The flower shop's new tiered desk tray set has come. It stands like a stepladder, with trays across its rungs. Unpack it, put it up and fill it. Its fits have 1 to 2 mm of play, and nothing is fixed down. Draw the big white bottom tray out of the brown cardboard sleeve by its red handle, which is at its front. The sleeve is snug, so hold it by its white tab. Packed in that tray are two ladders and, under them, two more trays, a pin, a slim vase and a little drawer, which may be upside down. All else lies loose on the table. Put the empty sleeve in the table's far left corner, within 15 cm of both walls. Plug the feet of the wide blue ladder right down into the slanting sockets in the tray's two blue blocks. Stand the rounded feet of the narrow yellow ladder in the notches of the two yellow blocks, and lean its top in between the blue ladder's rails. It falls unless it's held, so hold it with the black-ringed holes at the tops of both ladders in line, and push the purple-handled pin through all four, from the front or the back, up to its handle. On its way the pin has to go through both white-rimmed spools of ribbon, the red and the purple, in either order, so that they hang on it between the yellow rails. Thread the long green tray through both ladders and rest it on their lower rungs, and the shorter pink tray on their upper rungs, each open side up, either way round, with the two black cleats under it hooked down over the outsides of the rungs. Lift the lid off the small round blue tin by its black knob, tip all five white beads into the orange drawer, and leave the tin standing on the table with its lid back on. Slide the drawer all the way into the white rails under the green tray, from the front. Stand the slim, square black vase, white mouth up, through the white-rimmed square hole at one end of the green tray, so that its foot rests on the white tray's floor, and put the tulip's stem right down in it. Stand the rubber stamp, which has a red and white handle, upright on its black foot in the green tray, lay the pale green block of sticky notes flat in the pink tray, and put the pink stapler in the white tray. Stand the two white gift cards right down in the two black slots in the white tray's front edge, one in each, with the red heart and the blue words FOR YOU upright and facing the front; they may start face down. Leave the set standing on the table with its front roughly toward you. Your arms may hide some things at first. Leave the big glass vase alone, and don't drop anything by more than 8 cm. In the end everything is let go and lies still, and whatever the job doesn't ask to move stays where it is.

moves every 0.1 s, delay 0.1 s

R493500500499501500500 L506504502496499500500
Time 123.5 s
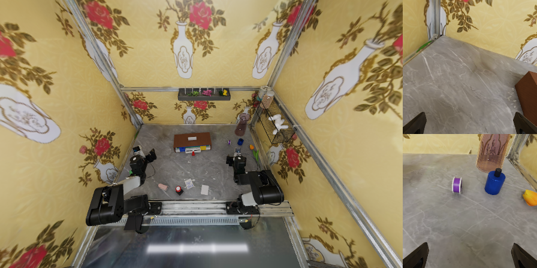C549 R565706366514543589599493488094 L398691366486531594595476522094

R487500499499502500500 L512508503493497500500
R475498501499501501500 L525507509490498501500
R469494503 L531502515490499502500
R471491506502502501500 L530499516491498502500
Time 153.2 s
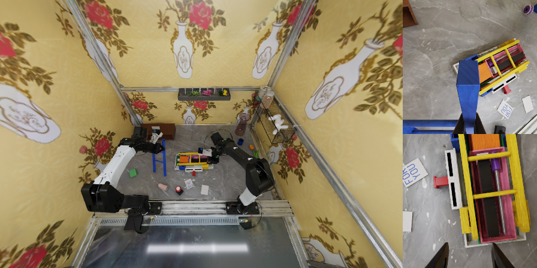C549 R506694349459591505508498600048 L434670356547579538585469458010

R476505498499501484478 L500483497515516500491
R468505499498499482489 L497483496516517500491
R461505495498496481500 L496482496517518500491
R465506495498497480500 L497481495518519500491
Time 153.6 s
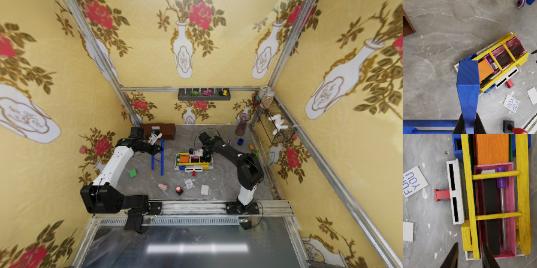C549 R494694350471596502504499600027 L432669355551578538580474446010

R470506494498498479500 L498481495518519500491
R471506494498498480500 L498480495519519501491
R475505494498498482500 L499480496518518501491
R480505495499499484500 L500480497518517500491
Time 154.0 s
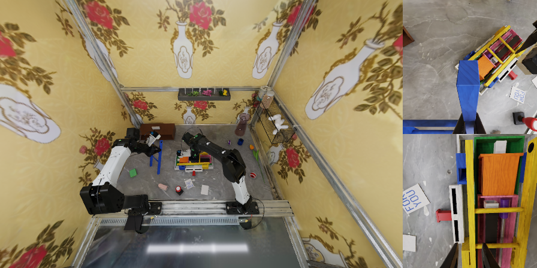C549 R479695350486599500498500600027 L429669353554576537572481433010

R487505495499499485500 L501479498516515499491
R491504495499499488500 L500479499516513499491
R494504496500499490500 L501479501515511499491
R497504496500499492500 L501479502514510499491
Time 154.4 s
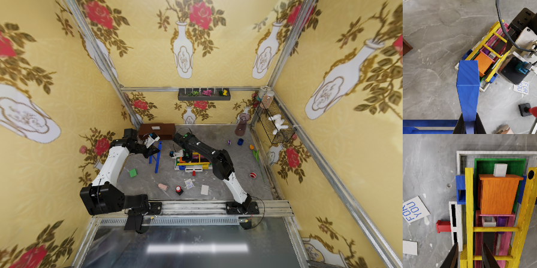C549 R472696350493600500496500600027 L428668351557574536564487425010

R498504496500499493500 L501479503513509498491
R497504497500499494500 L501480503513508498491
R496505497500499494500 L501482503512507498491
R496505497500499494500 L502483503511507498491
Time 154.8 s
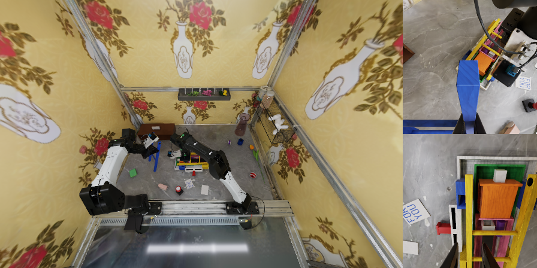C549 R470695350496600500495500600027 L427667351558573536560492420010

R499505496500500495500 L501483504511507498491
R503505496500500495500 L499482504512507498491
R505504496500500495500 L500482505511506497491
R504504497501500496500 L501483505510505497491
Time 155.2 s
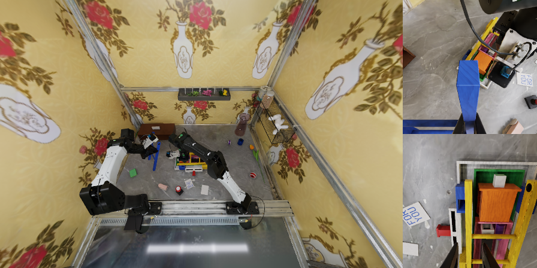C549 R469696350497600500495500600027 L426667351559573536557495418010

R503504497501500496500 L503483505509504497491
R503504498501500497500 L504484505508503497491
R503504497500499497500 L503484505508503497491
R502504497 L503484505508502497491
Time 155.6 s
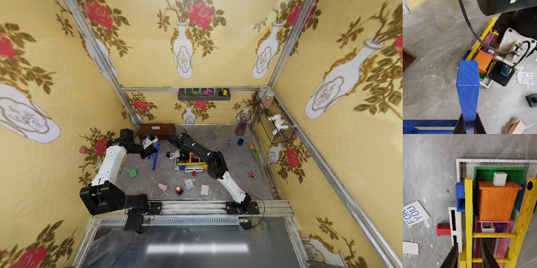C549 R469696350499600500495500600027 L426666351559572536555496417010

R501502499 L503486505507502497491
R501502499 L502490503505501498491
L501493502504501499491
L500495502
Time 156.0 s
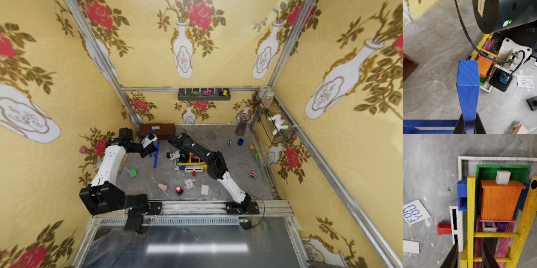C549 R469696349500600500495500600027 L427663352562569538554498416010

L500497501
L500498500
hold
hold
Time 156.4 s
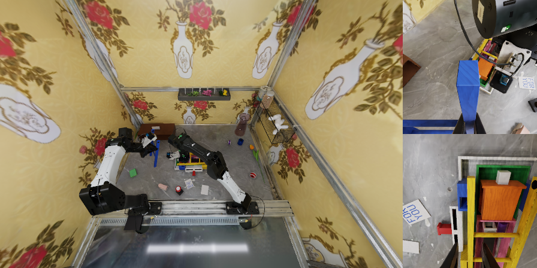C549 R469697349500600500495500600027 L427662352562568539554500416010

hold
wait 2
R498508502501500501500
R495516505502500502500
R495521506502500502500
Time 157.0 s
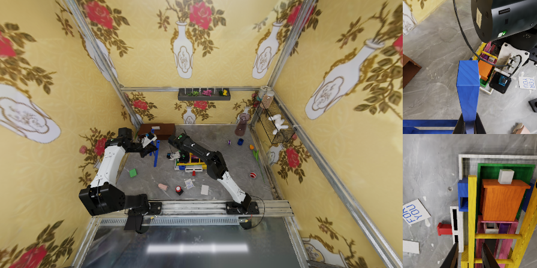C549 R471701349503600498495502600027 L427662352562568539554500416010

R493515508504500505500
R493510509504500505500
R494504509504500506500
R492497510505500506500
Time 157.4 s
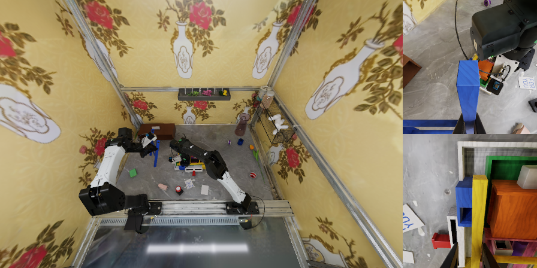C549 R471710348505600497495503600027 L427662352562568539554500416010

R493496508505500506500
R494494506504499505500
R496495506504500505500
R495493506504500505500
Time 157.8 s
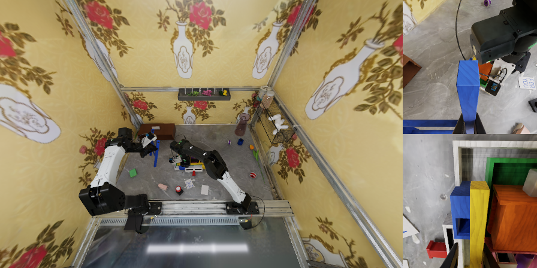C549 R472713348505600497495504600027 L427662352562568539554500416010

R495492506504500505500
R494487507504500505500
R494487507504500505500
R494487508504500505500
R494487507504500505500
R494487507504500506500
R493487506504499505500
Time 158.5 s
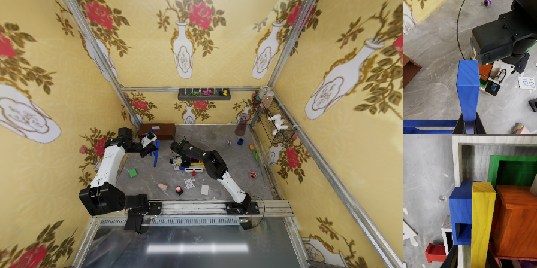C549 R472714348505600497495503600027 L427662352562568539554500416010

R494488505503499505500
R495489505503499504500
R496492504502500503500
R498495502
